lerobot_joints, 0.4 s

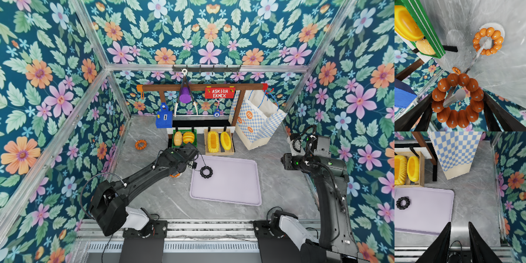R joints -13 55 69 -69 -9 -10, 232 -334 256, 56 1 -83, 0 -100 -1, 33. L joints -42 79 63 -58 -38 59, 279 201 173, 57 35 -74, -82 21 -53, 75. Camera -127 72 901, 63 -1 -78, 0 -100 1
{"right_j1.pos": -13.4, "right_j2.pos": 55.4, "right_j3.pos": 69.1, "right_j4.pos": -69.1, "right_j5.pos": -8.8, "right_j6.pos": -10.2, "right_grip.pos": 36, "left_j1.pos": -42.2, "left_j2.pos": 78.8, "left_j3.pos": 63.2, "left_j4.pos": -58.1, "left_j5.pos": -38.4, "left_j6.pos": 58.7, "left_grip.pos": 81}

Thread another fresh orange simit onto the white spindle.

{"right_j1.pos": -13.4, "right_j2.pos": 55.4, "right_j3.pos": 69.1, "right_j4.pos": -69.1, "right_j5.pos": -8.8, "right_j6.pos": -10.2, "right_grip.pos": 35, "left_j1.pos": -38.3, "left_j2.pos": 77.2, "left_j3.pos": 65.3, "left_j4.pos": -55.9, "left_j5.pos": -28.2, "left_j6.pos": 62.8, "left_grip.pos": 77}
